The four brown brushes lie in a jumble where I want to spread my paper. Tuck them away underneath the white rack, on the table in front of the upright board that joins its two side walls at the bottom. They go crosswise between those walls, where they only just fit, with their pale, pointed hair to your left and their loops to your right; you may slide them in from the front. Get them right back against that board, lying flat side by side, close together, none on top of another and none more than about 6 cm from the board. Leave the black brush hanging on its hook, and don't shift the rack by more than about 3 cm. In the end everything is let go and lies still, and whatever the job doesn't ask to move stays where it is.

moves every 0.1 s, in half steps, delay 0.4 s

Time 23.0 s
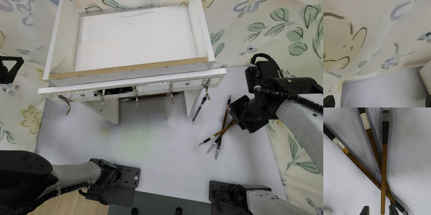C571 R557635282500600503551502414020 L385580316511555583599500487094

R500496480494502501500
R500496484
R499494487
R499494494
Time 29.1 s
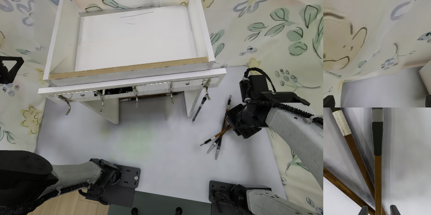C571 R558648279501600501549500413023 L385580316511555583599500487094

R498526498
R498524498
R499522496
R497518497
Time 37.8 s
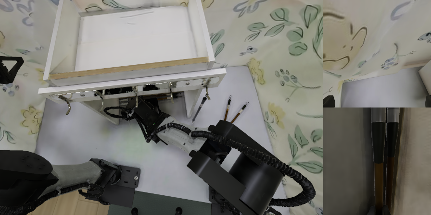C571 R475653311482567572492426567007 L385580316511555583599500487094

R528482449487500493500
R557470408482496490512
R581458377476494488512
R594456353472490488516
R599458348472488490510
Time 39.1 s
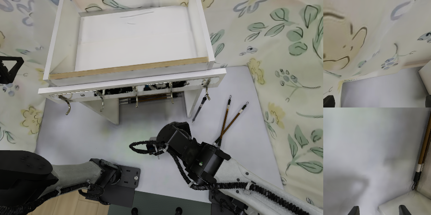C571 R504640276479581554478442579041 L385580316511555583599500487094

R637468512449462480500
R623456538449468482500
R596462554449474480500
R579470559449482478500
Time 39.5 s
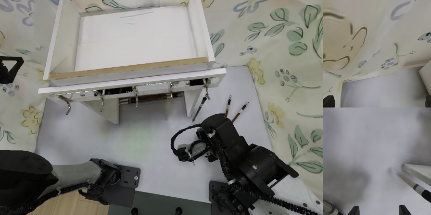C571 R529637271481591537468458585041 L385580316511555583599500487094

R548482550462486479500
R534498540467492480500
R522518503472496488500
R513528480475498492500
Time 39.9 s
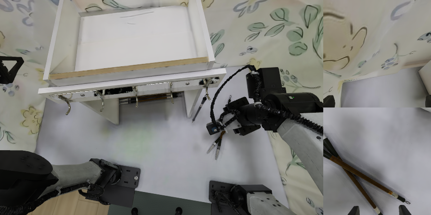C571 R551633286489598516462481590041 L385580316511555583599500487094

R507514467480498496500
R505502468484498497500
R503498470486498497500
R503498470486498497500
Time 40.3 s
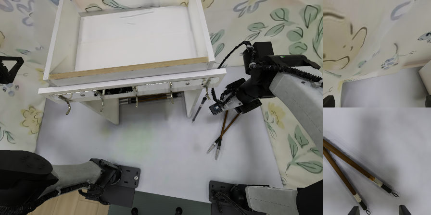C571 R555636298496600506457493590041 L385580316511555583599500487094

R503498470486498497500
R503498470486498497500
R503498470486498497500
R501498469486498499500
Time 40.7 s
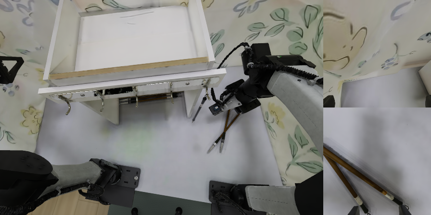C571 R555638298496600504457495590041 L385580316511555583599500487094

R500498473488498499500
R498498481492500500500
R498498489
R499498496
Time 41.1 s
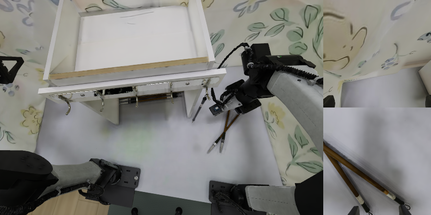C571 R556638297497600503457496590041 L385580316511555583599500487094

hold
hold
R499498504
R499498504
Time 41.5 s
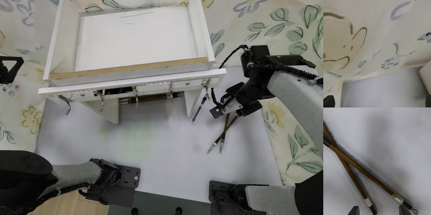C571 R556638294498600498457501590041 L385580316511555583599500487094

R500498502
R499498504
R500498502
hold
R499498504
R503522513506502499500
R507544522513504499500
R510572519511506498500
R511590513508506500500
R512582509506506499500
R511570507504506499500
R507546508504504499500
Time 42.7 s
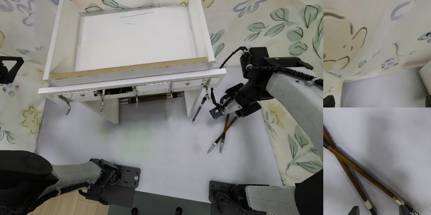C571 R556640294498600499457500590041 L385580316511555583599500487094

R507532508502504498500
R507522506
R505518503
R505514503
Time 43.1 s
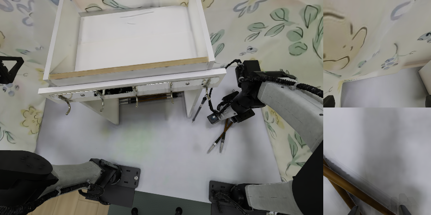C571 R557651292497600497457502590041 L385580316511555583599500487094

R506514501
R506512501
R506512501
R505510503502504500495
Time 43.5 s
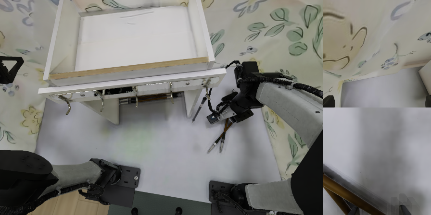C571 R557653293497600497457501590041 L385580316511555583599500487094

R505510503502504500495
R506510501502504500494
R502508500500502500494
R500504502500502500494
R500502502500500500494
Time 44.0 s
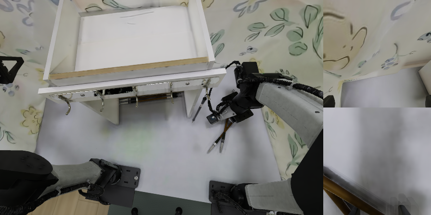C571 R557653293498600498458501591038 L385580316511555583599500487094

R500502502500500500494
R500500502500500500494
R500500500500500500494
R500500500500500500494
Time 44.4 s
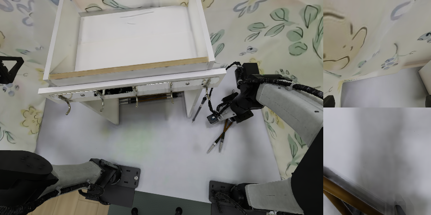C571 R557654293498600498459501591030 L385580316511555583599500487094

R500500500500500500494
R500500498500500500494
R500500498500500500494
R500500498498500500494
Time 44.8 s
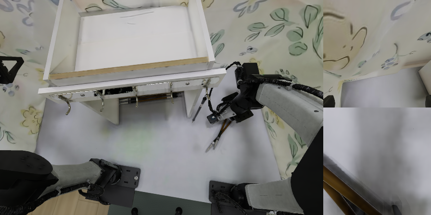C571 R557654293498600499459500591024 L385580316511555583599500487094

R500500498498500500494
R500500498498500500495
R501498496498500500495
R501498496498500500495
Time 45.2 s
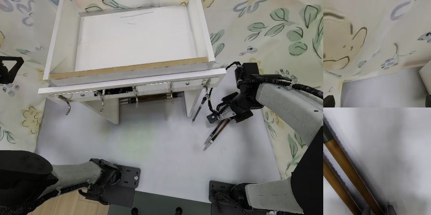C571 R557654293498600499459500591016 L385580316511555583599500487094

R501498496498500500495
R501498496498500500495
R499500496498500500495
R499500496498500500495
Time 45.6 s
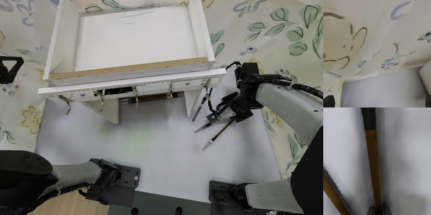C571 R557654293498600499459500591008 L385580316511555583599500487094

R500478484494500501507
R498456471488500499500
R499426485494500501500
R499400514506500499500
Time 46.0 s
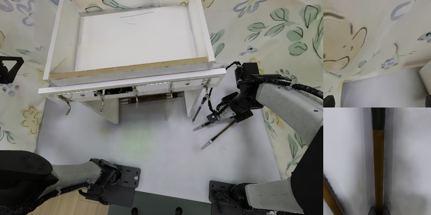C571 R557654293498600499459500591007 L385580316511555583599500487094

R499412522512500501500
R499438512512500501500
R498464498
R498474498
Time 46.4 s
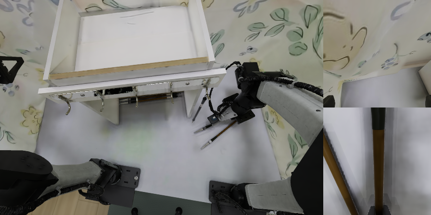C571 R557651291498600493459506591007 L385580316511555583599500487094

R498476502506498501500
R497476503508498502500
R499478506508498502500
R499482506506498501500
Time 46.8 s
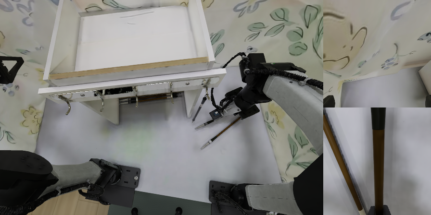C571 R558645293498600495459504591007 L385580316511555583599500487094

R499492506
R499496506
R499498506
R497500503
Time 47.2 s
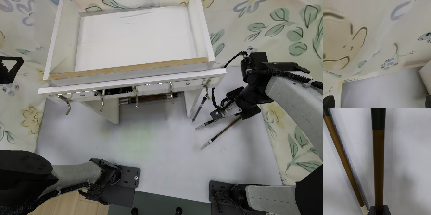C571 R558642292498600497459502591007 L385580316511555583599500487094

hold
hold
hold
R486500499516508510490
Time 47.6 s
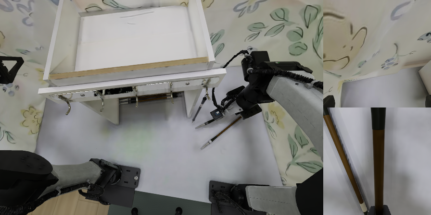C571 R558641293498600498459501591007 L385580316511555583599500487094

R472500496533514520493
R451498471548532523494
R436498455560548526494
R416498455565562521494
R398496463569572520494
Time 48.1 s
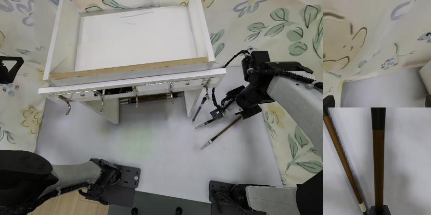C571 R557641292496600500460498591007 L385580316511555583599500487094

R385496484566574515494
R387494499562580514494
R383496517554580508494
R382498525549582503494
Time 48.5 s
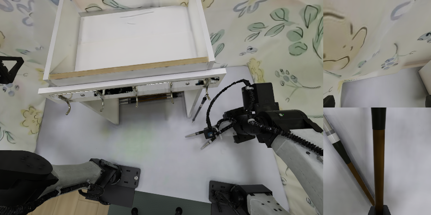C571 R547641278490596525476473593007 L385580316511555583599500487094

R376496540544578495494
R365484552543574491494
R361476563542566495494
R365480562539558492494
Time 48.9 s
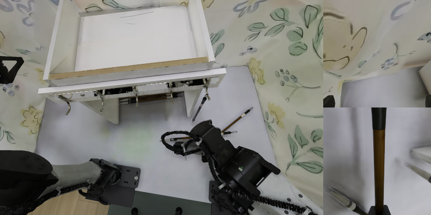C571 R525642269497589545492455589007 L385580316511555583599500487094

R388494563535542498494
R404502561533526499494
R428506566534506505494
R432506573537492510494
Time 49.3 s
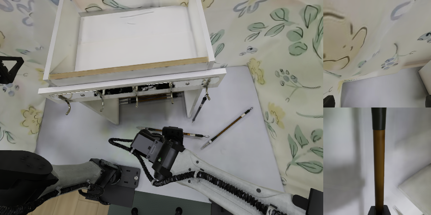C571 R499643275517583553511445583007 L385580316511555583599500487094

R446510578536476514494
R448512587537464517494
R470520588532458513494
R475508587530452513494
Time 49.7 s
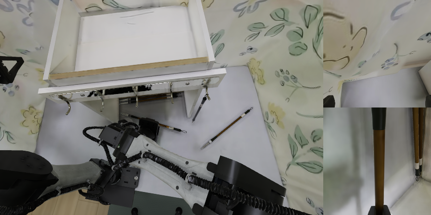C571 R483643284522578559520437575007 L385580316511555583599500487094

R469494585527450518494
R465486584526448520494
R471488575522456519494
R479494565517466514494
